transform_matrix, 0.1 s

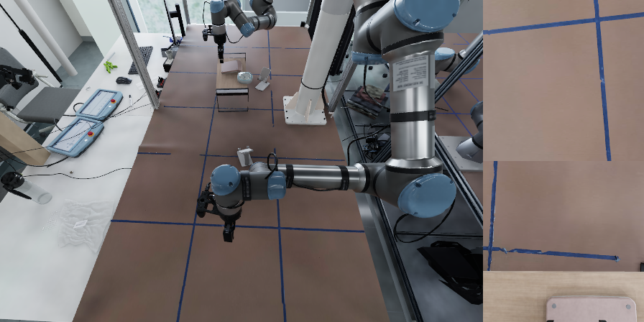R 549 -206 233, 0 0 -100, 7 -100 0, 45. L 412 868 226, -4 7 -100, -11 -99 -7, 88. Camera 371 1116 1007, 2 -56 -83, -100 -4 0
right matrix: 0.998 0.067 0.003 0.549 0.067 -0.998 -0.001 -0.206 0.002 0.001 -1.000 0.233; gripper: 0.045
left matrix: 0.993 -0.110 -0.039 0.412 -0.107 -0.991 0.074 0.868 -0.047 -0.070 -0.996 0.226; gripper: 0.088

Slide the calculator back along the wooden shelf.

right matrix: 0.998 0.067 0.002 0.562 0.067 -0.998 -0.001 -0.213 0.002 0.002 -1.000 0.212
